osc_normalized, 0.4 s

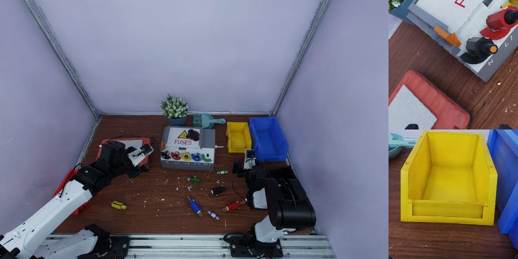R 357 -312 76, 95 0 -31, 0 -100 3, 91. L 288 157 205, 67 -36 -65, -70 -59 -41, 61. Camera -117 -69 877, 64 1 -77, 0 -100 -1

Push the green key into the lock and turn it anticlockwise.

[0.000, 0.000, 0.000, 0.000, 0.000, 0.000, -1.00, -0.136, -0.240, -0.050, 0.156, 0.108, -0.406, -0.19]
